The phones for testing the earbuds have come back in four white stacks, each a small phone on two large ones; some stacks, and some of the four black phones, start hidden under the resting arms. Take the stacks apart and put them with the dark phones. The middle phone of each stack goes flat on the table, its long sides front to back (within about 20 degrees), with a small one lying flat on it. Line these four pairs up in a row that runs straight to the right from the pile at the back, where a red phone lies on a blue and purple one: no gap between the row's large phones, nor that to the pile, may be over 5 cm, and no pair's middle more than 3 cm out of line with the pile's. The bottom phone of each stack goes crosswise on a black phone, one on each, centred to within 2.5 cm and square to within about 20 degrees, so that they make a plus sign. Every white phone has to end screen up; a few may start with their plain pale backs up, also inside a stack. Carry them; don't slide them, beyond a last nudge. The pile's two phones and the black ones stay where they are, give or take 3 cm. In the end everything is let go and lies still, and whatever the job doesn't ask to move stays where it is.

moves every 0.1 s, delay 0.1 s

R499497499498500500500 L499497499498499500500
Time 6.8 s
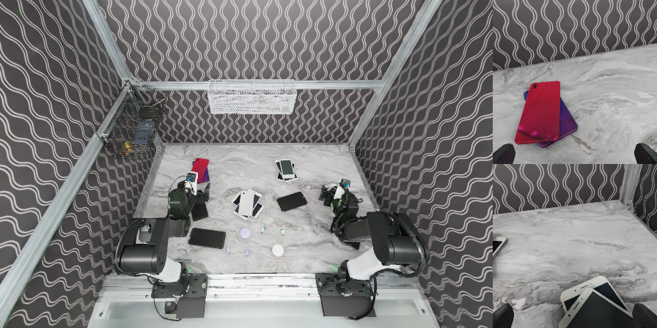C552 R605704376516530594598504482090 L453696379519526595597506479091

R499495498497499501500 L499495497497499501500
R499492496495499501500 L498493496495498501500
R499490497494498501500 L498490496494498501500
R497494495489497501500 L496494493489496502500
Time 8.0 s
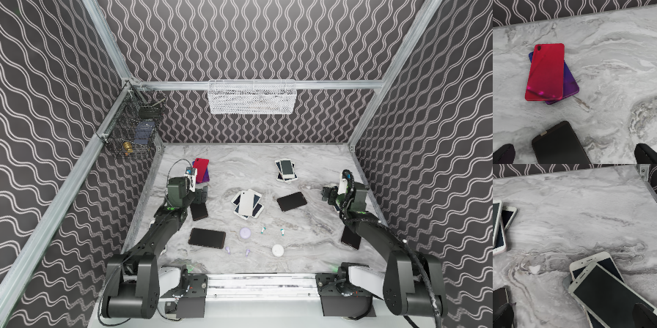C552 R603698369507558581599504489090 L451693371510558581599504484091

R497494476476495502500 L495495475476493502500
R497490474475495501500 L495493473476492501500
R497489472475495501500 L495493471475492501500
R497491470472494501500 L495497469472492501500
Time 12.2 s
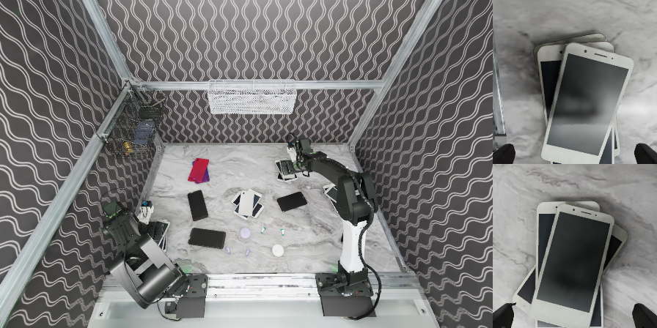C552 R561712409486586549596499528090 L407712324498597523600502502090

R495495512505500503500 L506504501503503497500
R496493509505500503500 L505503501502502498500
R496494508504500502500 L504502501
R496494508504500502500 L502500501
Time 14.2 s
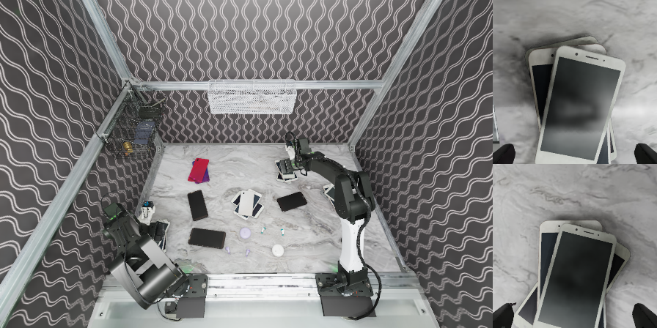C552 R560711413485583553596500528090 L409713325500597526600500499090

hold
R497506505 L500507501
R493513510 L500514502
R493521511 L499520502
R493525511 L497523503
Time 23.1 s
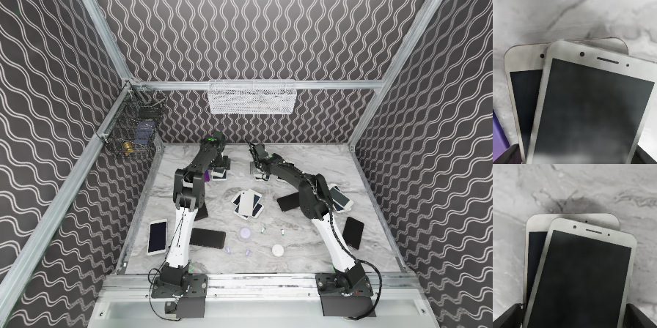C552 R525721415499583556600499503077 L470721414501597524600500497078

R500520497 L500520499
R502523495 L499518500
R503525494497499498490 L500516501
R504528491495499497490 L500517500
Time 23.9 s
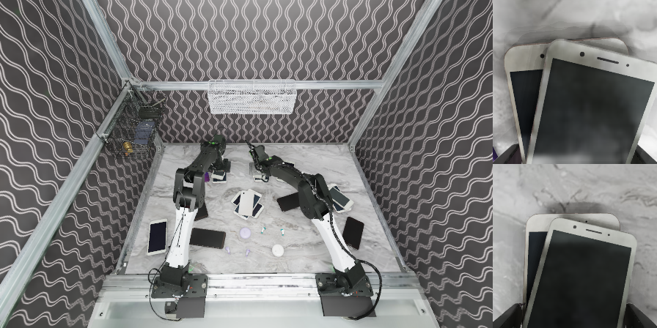C552 R524723416498582558600501503083 L470726414501597524600500497084

R504495493497500497500 L499480496
R509483488494500496500 L496461494501499500500
R515475481490501494500 L493447493504499499500
R537479476484507494500 L482453480505498499500
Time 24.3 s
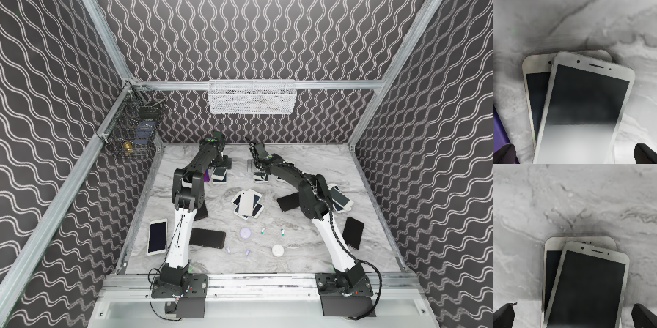C552 R523718418496580560600503503089 L470718415501596528600499497089

R557484474480514496500 L471465467506497499500
R576499474477519497500 L458491448501496500500
R584510475475521498500 L452508443499496500500
R577515478477518499500 L452519440497497501500
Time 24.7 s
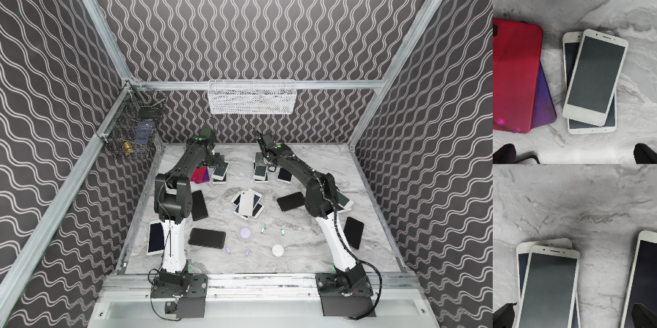C552 R537709418504585552599502489089 L461702402501594534600499501089

R564513481481515501500 L454522438497498500500
R539517478484509500500 L456521435496499500500
R520521475486504499500 L456519433496499500500
R507520475488501499500 L457518432496499499500
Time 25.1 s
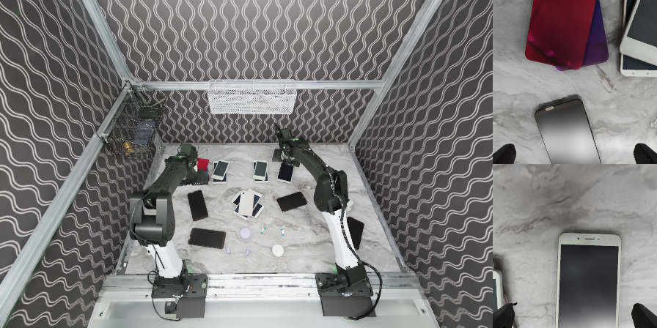C552 R557710419510590543596502472089 L444704379497595532600501507089

R501519474488499499500 L457520431496500499500
R501515477490499498500 L458521430495501499500
R501512478491499498500 L460521430494503499500
R501512479491499498500 L462521430494504498500
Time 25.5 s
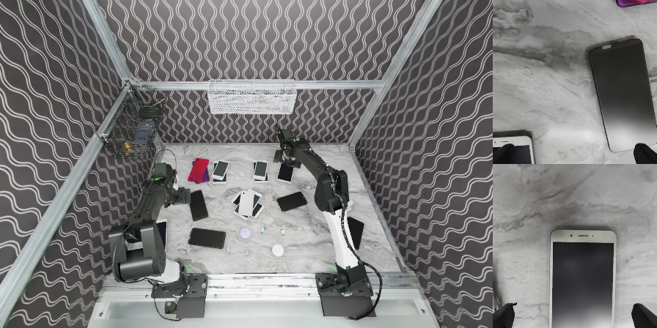C552 R558712418510591540596502471089 L428705356493595532599502513089

R501512479491499498500 L464522428493505497500
R501508482492499499500 L465526432492501496500
R500505486494499499500 L468529437492497494500
R500502491496500499500 L486534457492499492500
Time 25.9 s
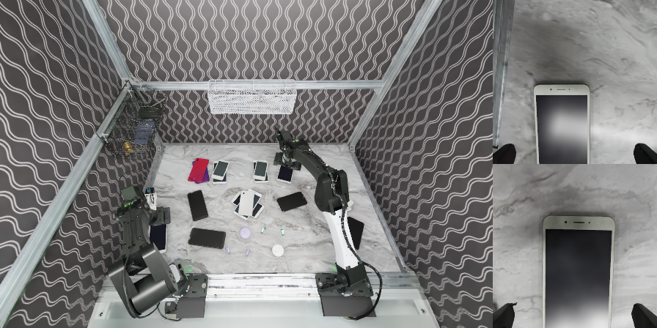C552 R558715414511593535596499472089 L410706335488594531598506521089

R501501495 L504537474493503491500
R501501498 L515530490495506491500
L513524495496505492500
L510519498497503493500
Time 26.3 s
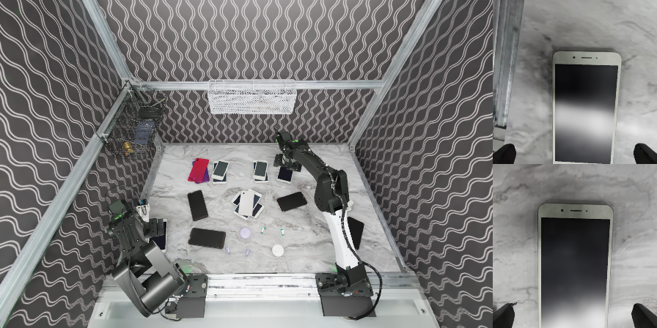C552 R558715412512594533596498472089 L407711327489596527597505522089

L510518497496502493500
L511519496496501493500
L511519496496501492500
L510516496497501493500
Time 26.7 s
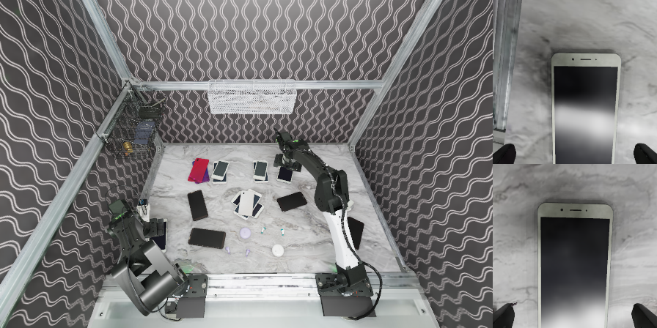C552 R558715412512594532596498472089 L407712327490596526598504521089

L507509498498501496500
L504503499
L502501500
hold
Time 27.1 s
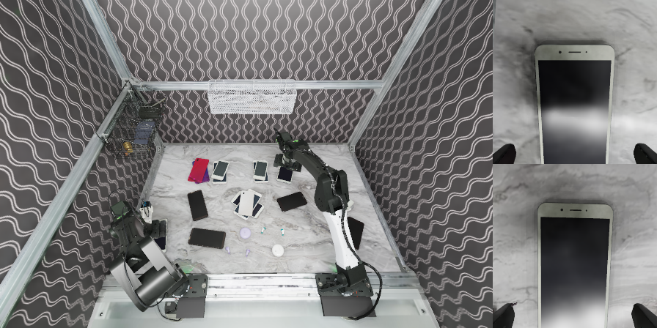C552 R558715412512594532596498472089 L409715326495597525598500520089

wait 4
R501508503 L499510501
R501517504501501500500 L499518503
R501525504 L499524503
R501532501 L496523504
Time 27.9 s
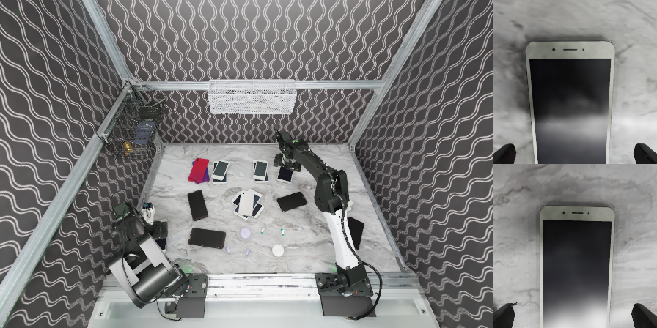C552 R558716413511594534596499472089 L410719326497597523598499519089

R500529501 L494517505503499502500
R499525502 L493513506503499502500
R500521502 L493508506503499502500
R501521501 L495506505
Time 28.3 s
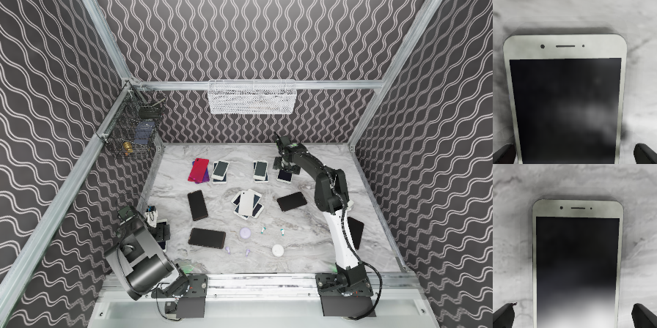C552 R558721413511593534596499471089 L410726326497597522598498519089

R501520499 L496502504
R501517499 L496500503
R501517498 L497499502
R502517497497500499500 L498500501
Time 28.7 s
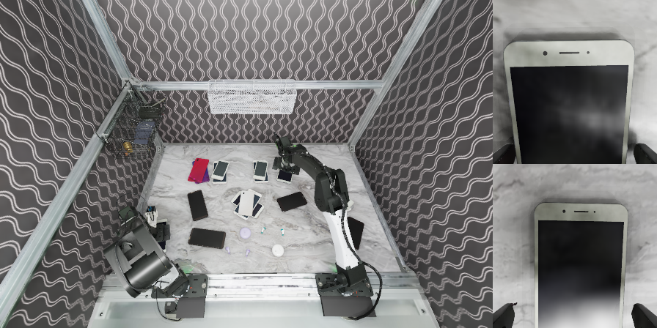C552 R557722414511593535596500471089 L409727327496597524598499519089

R502517497497500499500
R502517497497500499500
R501517496497500499500
R501516496497500499500
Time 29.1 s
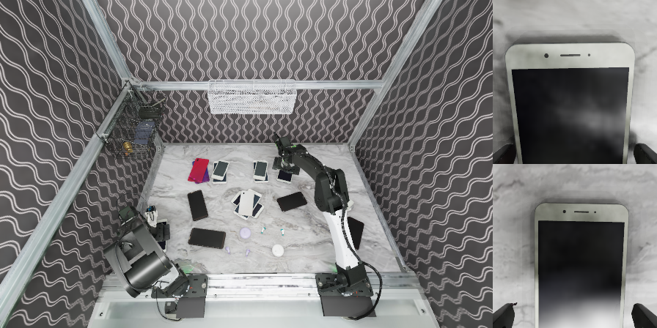C552 R557722414511593535596500471089 L409727327496597524598499518089

R501513497
R501508499
hold
R500498501
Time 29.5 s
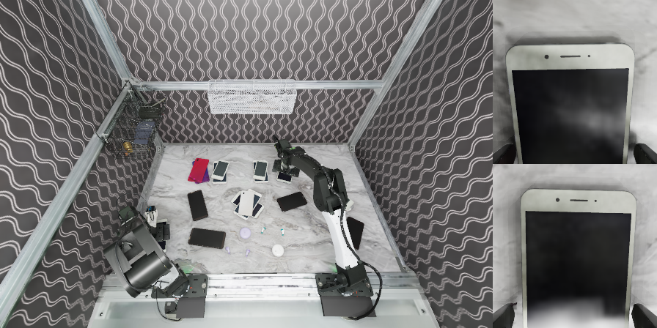C552 R558727413512594533596498471089 L409727327496597524598499518089

R500498500
R500498500
R500498500
R500498500
R500498500
R500498500
R500498500
R500498500
R500498500500500500460 L500500500500500500460
R500498500500500500460 L499500500500500500460
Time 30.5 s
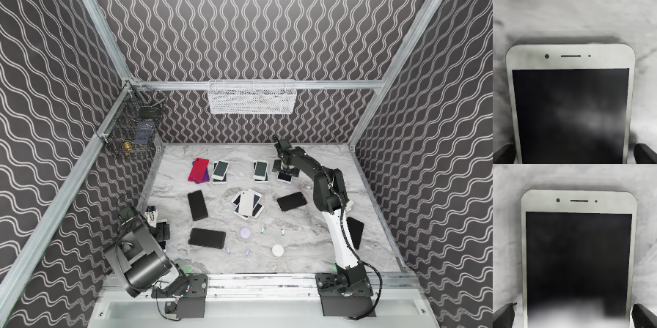C552 R558727413512594533596498471084 L409727327496597524598499519084

R499498500500500500460 L500500500500500500460
R499498500500500500460 L500500500500500500460
R499498500500500500460 L500500500500500500460
R500498501
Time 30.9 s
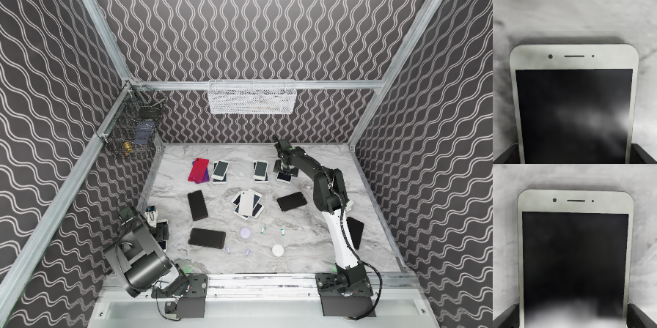C552 R558727413512594533596498471079 L409727327496597524598499519079

R500498501
R499481504503500501490 L497489504502500502490
R498464507506500502490 L493478508504500504490
R498447502508496502490 L498465506504501504490
R497433496509493503490 L502453505504501504490
R496430482513484503490 L525453505504504503490
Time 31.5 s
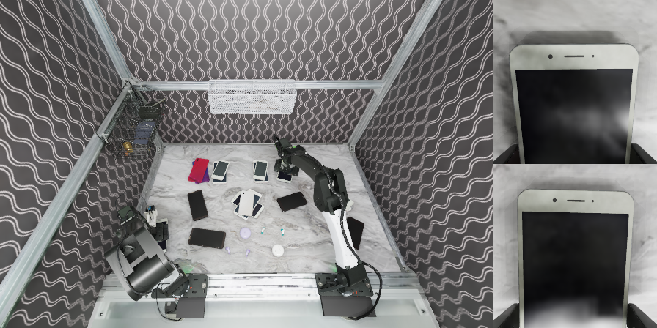C552 R558723412512594533596498472079 L410723327496597525598500519079

R495436471515477503490 L549460501503506501490
R497457455512471502490 L568476496500508499490
R495473452511468502490 L571489490497506498490
R494487446509465501490 L567500487495504498490
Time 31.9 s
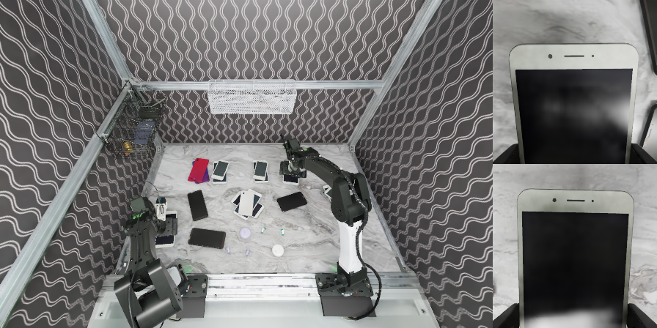C552 R561710397504593538599500489079 L425712330497595532600501507079

R494493441507464501490 L562503488495502499490
R493503445506467501490 L558500494498502501490
R494511451504470501490 L557498499502502501490
R493516469503478501490 L550504502504502501490
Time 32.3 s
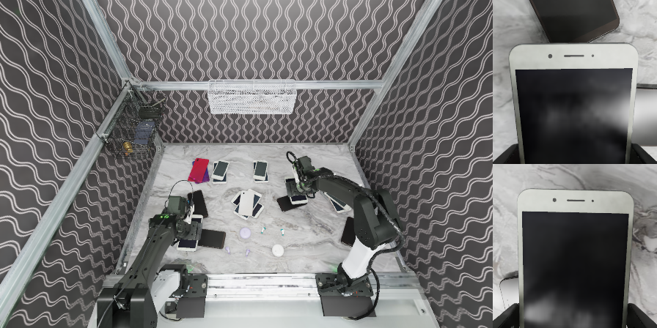C552 R564713373494594534598499518079 L450713326505597525600497491079

R494518484501486501490 L543511505505501501490
R492508499503491502490 L521515504503497502490
R491500506505494503490 L504515502502495503490
R491498507505495502490 L496506505503494503490
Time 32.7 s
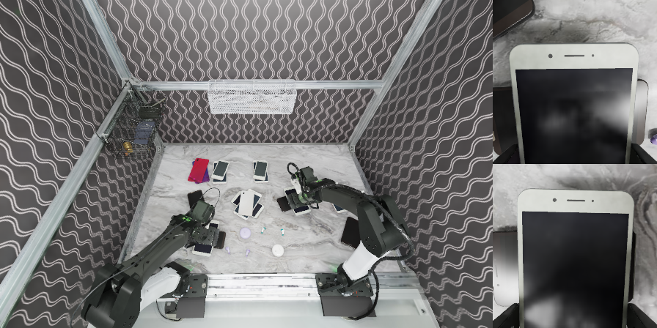C552 R565719365492595530596499529079 L464719323507598521599497483079

R492499505504495502490 L496500507504496503490
R493499503503496502490 L498496509505498502490
R494500503503496502490 L498495509505499502490
R494500502502497502490 L498495508505499502490
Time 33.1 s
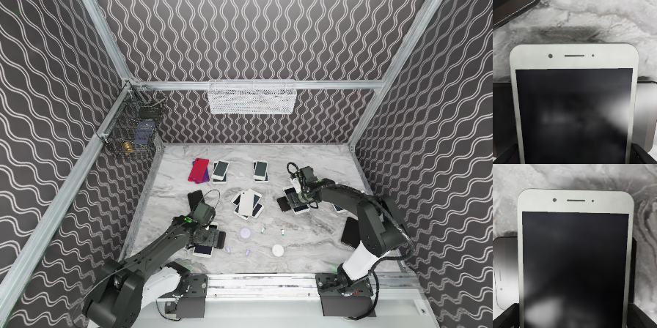C552 R564719366490594532595499531079 L463721323505598520599498487079

R496499501502498501490 L498496507504499501490
R497498501 L499496506503500501490
L500497504
L501497503
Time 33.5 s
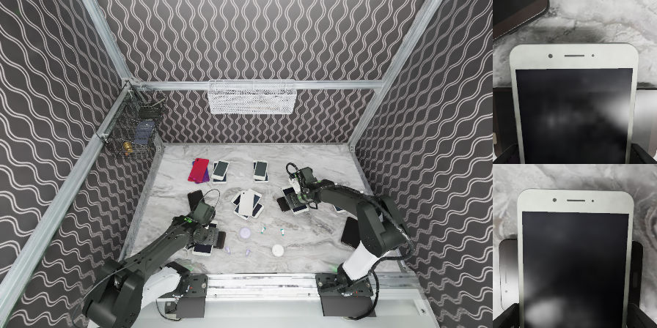C552 R563719366489594533594500533078 L462721324503597523599500488079

L501497502
L501497502
L501498502
L501498501
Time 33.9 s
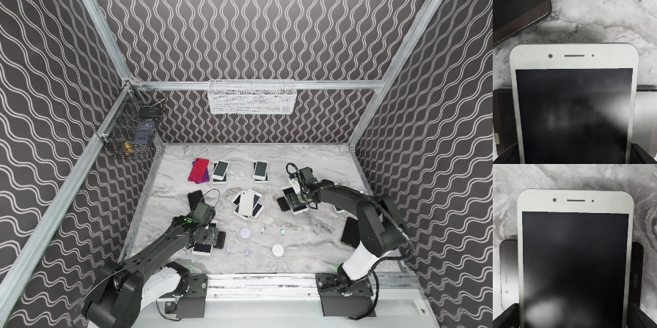C552 R563719366489594533594500533078 L462720324503597524599500488079

L501498501
L501498501
L501498501
hold
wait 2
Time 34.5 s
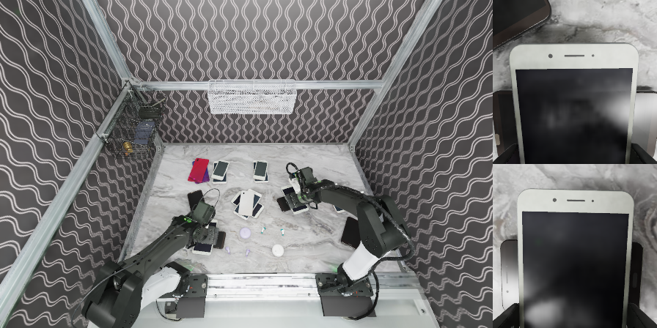C552 R563719366488594533594500533078 L462720325503597524599500488079

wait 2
R498505501499499500490 L501505501
R496509502 L502509503
R495513502 L502513504
R495517502 L501516503
R498519501 L501515501
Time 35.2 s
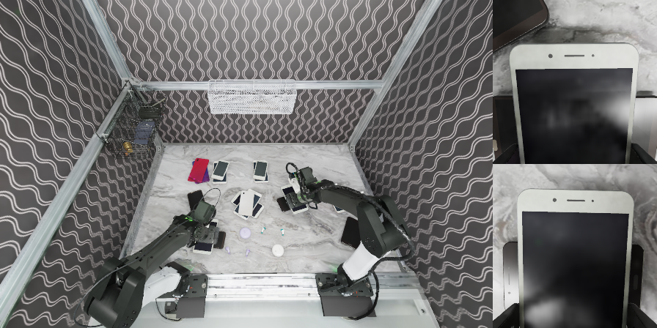C552 R562719367488593534594500534078 L463721326503597524599500488079

R500519501 L500515497
R500516501 L498515495
R500514501 L497515493
R500511501499500500514 L497512494498500501514
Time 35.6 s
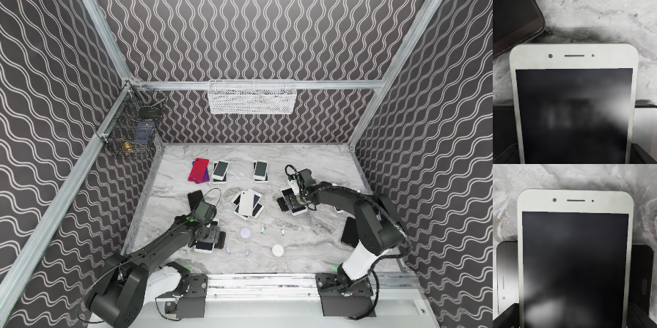C552 R562722366488593534594500534078 L463722327504597526599500487079

R499507502499500500512 L498509494498500501512
R499496503500500500511 L498497494498500501511
R500486502 L496488492
R501475498496500498500 L495474490496500501500
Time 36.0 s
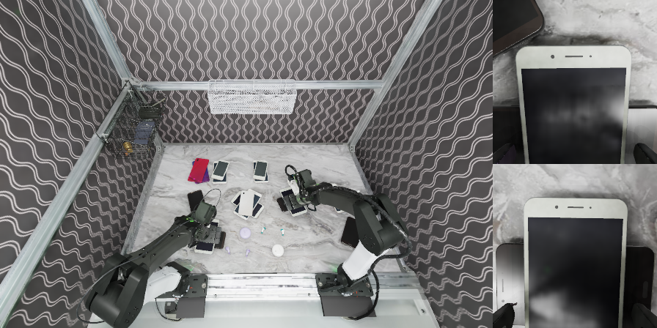C552 R562722367488593535594500534089 L463722327504596526599500487089

R502466495494501497500 L494466488495500502500
R484469505493509497500 L495468489494500502500
R467478513492518497500 L496473489494500502500
R448493505490523497500 L495486488494499503500
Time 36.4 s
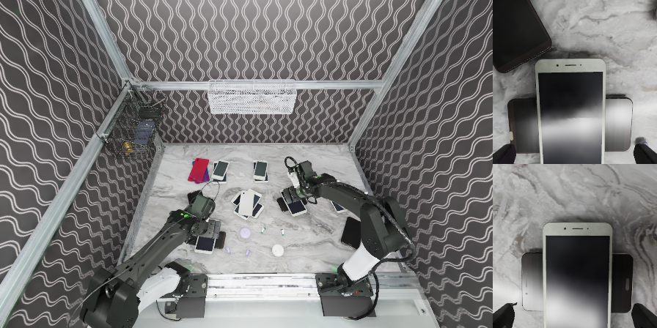C552 R557709371488592537595500532089 L464709329505595529599499487089

R443508491488526496500 L495494488494499502500
R446516471486527495500 L495502489494499502500
R449515465487527494500 L495504491495499502500
R451513466489525493500 L497504493496500501500
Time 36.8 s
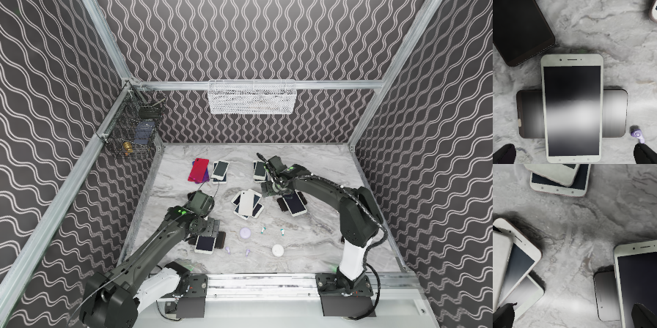C552 R533706370492594533599503516089 L464705327504596527599499487089

R452513468489523492500 L498505494497500501500
R454514478491519493500 L498504495
R457514487493516494500 L498504495
R477517493495513493500 L498504496
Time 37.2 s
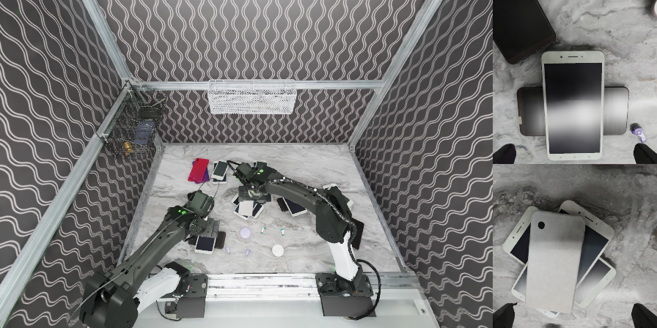C552 R510705362495596528600505501089 L463705327504596526599500487089

R493520495495510492500 L499504496
R509520494495507490500 L499504497
R512517497496505491500 L499504497
R511515498497504492500 L499503498
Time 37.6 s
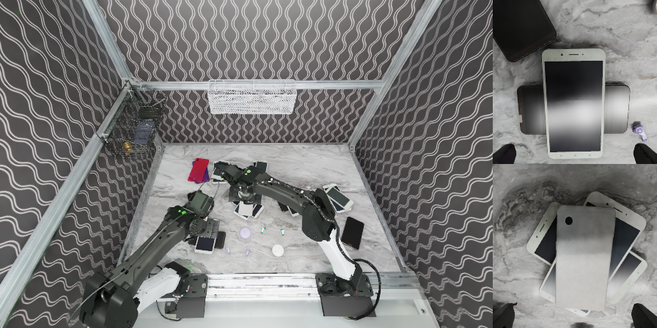C552 R503706361497597526600505494089 L463705326504597526599500487089

R510515499498503493500 L499503498
R509515499498502493500 L499503498
R509515499498502493500 L500503498
R508513499498501493500 L500503498
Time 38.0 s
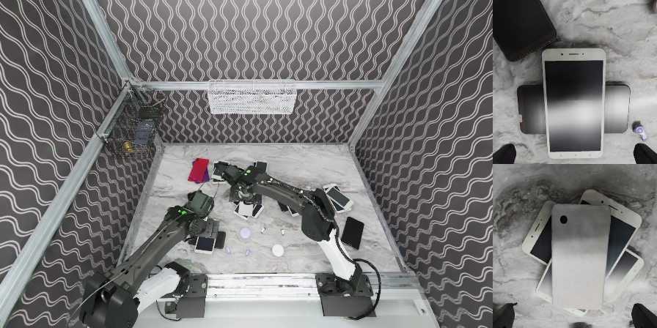C552 R504707360499597525600503492089 L463705326504597525599500487089

R506509499499501495500 L500502499
R503503500
hold
R499498500
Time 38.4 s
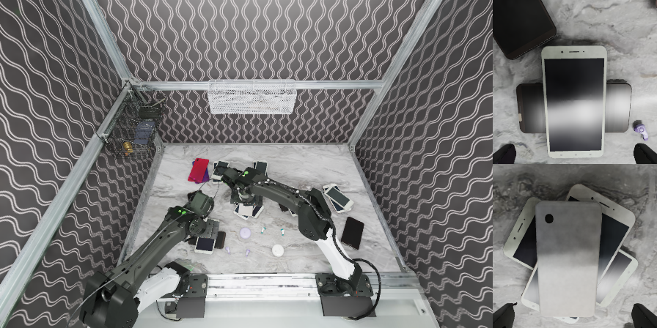C552 R506710360505597524600497491089 L463706326503597524599500487089

R499498500
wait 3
R496508499500501501500
R492517499500502501500
R493524499
